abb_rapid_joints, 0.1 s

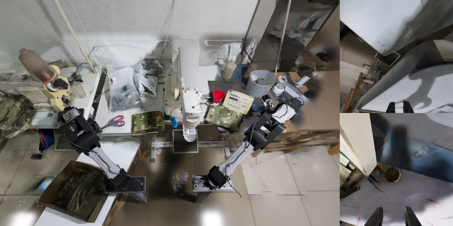R joints -52 127 106 -54 -31 -63, 369 -557 76, 54 16 -83, 26 -97 -1, 29. L joints 41 114 81 -60 22 -83, 306 416 38, 19 -31 -93, 83 56 -1, 12. Camera -192 -28 985, 54 1 -84, -1 -100 -3
T_ROB_R: MoveAbsJ [-51.8,126.9,105.7,-54.1,-30.9,-63.4], vmax, fine, tool0;
T_ROB_R: g_MoveTo 28.5;
T_ROB_L: MoveAbsJ [40.7,114.1,81.3,-59.8,22.1,-83.0], vmax, fine, tool0;
T_ROB_L: g_MoveTo 11.7;

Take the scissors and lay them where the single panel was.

T_ROB_R: MoveAbsJ [-51.8,126.9,105.7,-54.2,-30.9,-63.4], vmax, fine, tool0;
T_ROB_R: g_MoveTo 28.3;
T_ROB_L: g_MoveTo 0.0;
